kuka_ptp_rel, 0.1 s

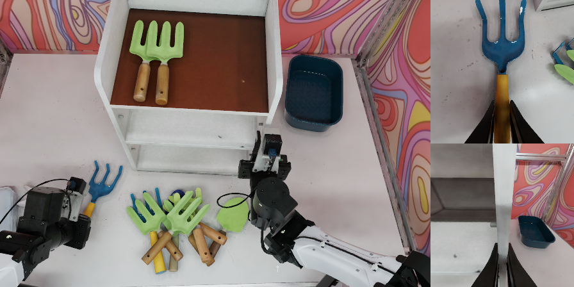R joints 41 74 23 47 44 2, 336 -170 212, 100 -6 -5, -6 -100 -1, 12. L joints -11 54 18 -27 3 4, 202 252 23, 43 -15 -89, -30 -95 2, 24. Camera -18 -29 867, 46 -5 -89, -2 -100 5

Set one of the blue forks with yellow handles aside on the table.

R: GRIP(7.7)
L: PTP_REL {A1 -0.12, A2 0.15, A3 0.10, A4 0.00, A5 -0.22, A6 -0.20}
L: GRIP(19.7)
